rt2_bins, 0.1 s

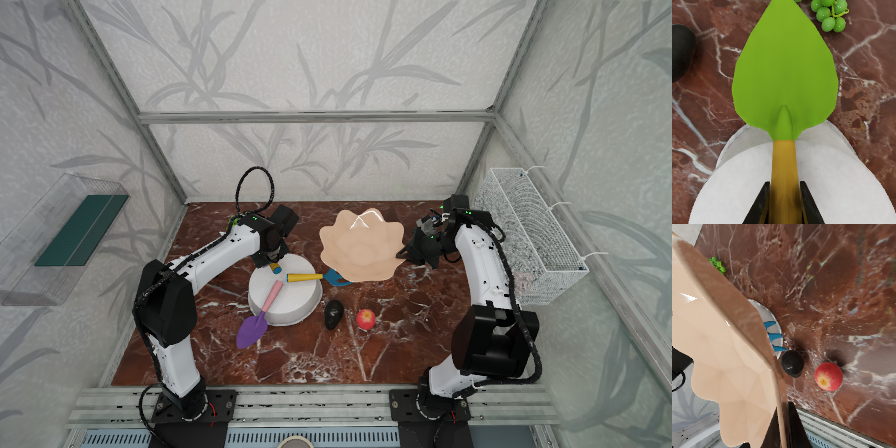R 318 -237 224, 23 63 -75, -26 -70 -67, 4. L 379 147 132, 37 23 -90, 55 -84 1, 20. Camera -126 -63 886, 64 0 -76, 0 -100 0

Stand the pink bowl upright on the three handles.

0 128 128 128 128 128 128 255 128 128 126 129 129 129 233
